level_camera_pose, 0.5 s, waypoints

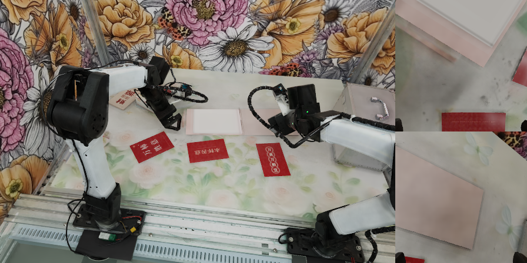R 307 591 580, 13 64 76, 87 -44 22, 95. L -95 639 614, 29 94 17, 52 -1 -86, 94. Camera 723, 0 76 66, 100 0 0
R577648395513564576587456522095 L476660404529594517552499414094

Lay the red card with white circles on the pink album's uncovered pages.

R567664374495577564600500507095 L505662384534594505517500401095
